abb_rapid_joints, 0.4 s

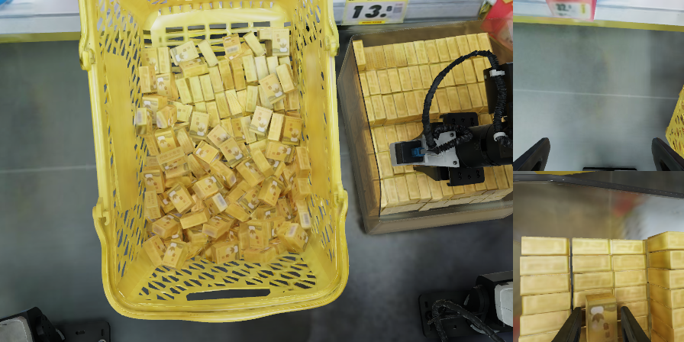R joints 4 71 50 -53 -28 -88, 238 -255 118, 21 49 -85, 97 2 25, 37. L joints 12 77 97 -84 5 10, 276 395 294, 45 0 -89, 2 -100 0, 94. Camera -19 18 985, 28 -2 -96, -8 -100 0
T_ROB_R: MoveAbsJ [3.7,70.7,49.8,-53.4,-28.2,-87.6], vmax, fine, tool0;
T_ROB_R: g_MoveTo 36.6;
T_ROB_L: MoveAbsJ [12.2,77.2,97.2,-83.7,5.2,10.2], vmax, fine, tool0;
T_ROB_L: g_MoveTo 94.0;

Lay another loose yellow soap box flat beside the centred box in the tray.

T_ROB_R: MoveAbsJ [3.7,68.8,52.5,-57.2,-28.1,-87.2], vmax, fine, tool0;
T_ROB_R: g_MoveTo 50.3;
